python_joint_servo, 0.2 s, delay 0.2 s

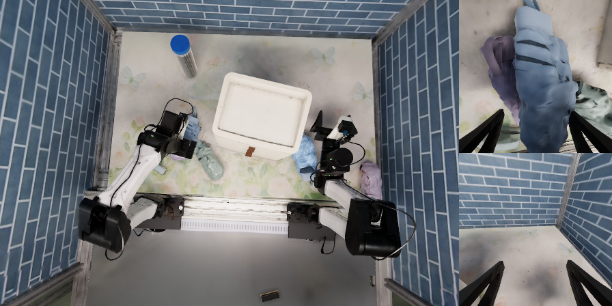R joints -1 84 11 69 8 -2, 360 -334 147, 98 -15 -9, -15 -99 5, 92. L joints -18 82 49 -49 2 -3, 242 224 66, 12 -7 -99, -25 -97 4, 92. Camera 124 24 926, 11 1 -99, 5 -100 -1
right.servo_j([-0.011, 1.468, 0.188, 1.200, 0.132, -0.041])
right.gripper.move(0.092)
left.servo_j([-0.312, 1.437, 0.863, -0.860, 0.032, -0.057])
left.gripper.move(0.092)

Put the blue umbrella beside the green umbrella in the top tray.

left.servo_j([-0.317, 1.441, 0.817, -0.834, 0.024, -0.071])
